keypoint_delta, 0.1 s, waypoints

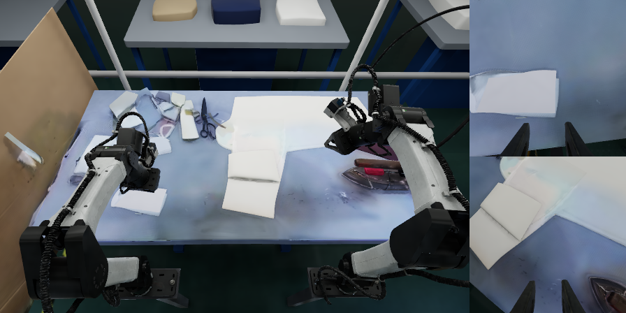R 300 594 459, -35 84 42, 82 6 57, 26. L -261 710 370, 4 97 23, 99 -1 -12, 35. Camera 825, 1 83 56, 100 -1 0

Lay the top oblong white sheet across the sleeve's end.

R487521525485493486467492493 L509538509493502492502502491
